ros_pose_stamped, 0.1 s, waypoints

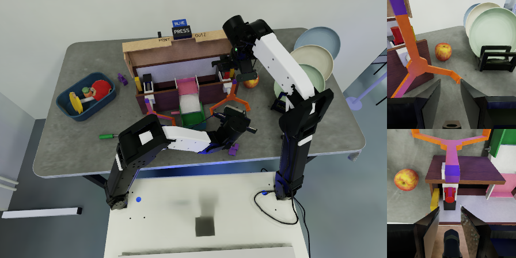R 424 -132 216, 39 5 -92, -13 99 0, 29. L 293 -168 116, 82 -48 -31, -51 -86 -1, 29. Camera -150 31 819, 47 -1 -88, -5 -100 -1
right_pose: {position: {x: 0.4239, y: -0.1321, z: 0.2160}, orientation: {x: -0.066, y: 0.978, z: 0.013, w: 0.199}}
right_gripper: {position: 0.0290}
left_pose: {position: {x: 0.2930, y: -0.1679, z: 0.1159}, orientation: {x: 0.779, y: -0.215, z: 0.569, w: 0.151}}
left_gripper: {position: 0.0295}

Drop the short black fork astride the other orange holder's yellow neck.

right_pose: {position: {x: 0.4232, y: -0.1324, z: 0.2162}, orientation: {x: -0.068, y: 0.977, z: 0.017, w: 0.201}}
right_gripper: {position: 0.0311}
left_pose: {position: {x: 0.2718, y: -0.2011, z: 0.0990}, orientation: {x: 0.759, y: -0.309, z: 0.539, w: 0.198}}
left_gripper: {position: 0.0472}
